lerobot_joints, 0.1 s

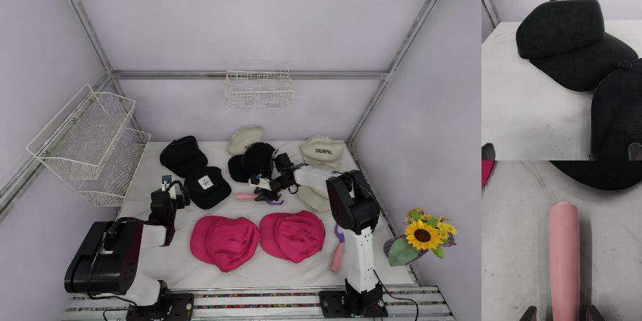R joints 22 127 85 -29 -42 -62, 392 -23 22, -3 71 -70, 100 3 -1, 35. L joints 1 92 21 48 -8 2, 390 328 80, 91 14 -39, 12 -99 -7, 94. Camera -56 60 796, 64 -1 -76, -1 -100 1
{"right_j1.pos": 22.0, "right_j2.pos": 127.3, "right_j3.pos": 85.4, "right_j4.pos": -28.7, "right_j5.pos": -42.2, "right_j6.pos": -61.8, "right_grip.pos": 38, "left_j1.pos": 0.6, "left_j2.pos": 91.5, "left_j3.pos": 21.4, "left_j4.pos": 47.5, "left_j5.pos": -8.4, "left_j6.pos": 1.7, "left_grip.pos": 100}

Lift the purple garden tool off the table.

{"right_j1.pos": 22.1, "right_j2.pos": 127.3, "right_j3.pos": 84.9, "right_j4.pos": -28.2, "right_j5.pos": -41.4, "right_j6.pos": -61.4, "right_grip.pos": 37, "left_j1.pos": 0.6, "left_j2.pos": 91.5, "left_j3.pos": 21.4, "left_j4.pos": 47.5, "left_j5.pos": -8.4, "left_j6.pos": 1.7, "left_grip.pos": 100}
